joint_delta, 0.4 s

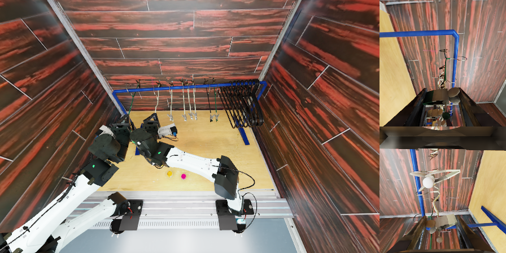R joints 66 113 102 6 67 95, 347 108 359, 100 -1 -4, -4 0 -100, 54. L joints -31 51 49 3 -34 -88, 319 226 382, 100 6 2, -2 -3 100, 53. Camera -47 -63 796, 62 0 -79, -1 -100 0

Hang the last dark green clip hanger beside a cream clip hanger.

R500500500500500500493 L393422499420361509489
